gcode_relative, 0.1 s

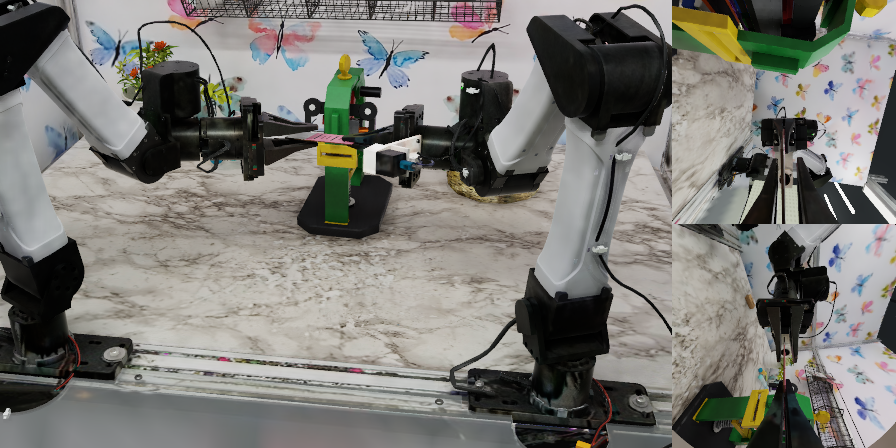R 260 -39 201, 14 99 -4, 18 1 98, 1. L 266 22 201, 29 -95 -5, 15 0 99, 16. Camera -722 -154 617, 87 12 -48, 14 -99 0

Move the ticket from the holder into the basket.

T1 G91 G1 X0.0 Y0.0 Z0.0 A0.0 B0.0 C0.0 S0.0
T2 G91 G1 X-1.9 Y5.7 Z0.5 A0.0 B0.0 C0.0 S16.2
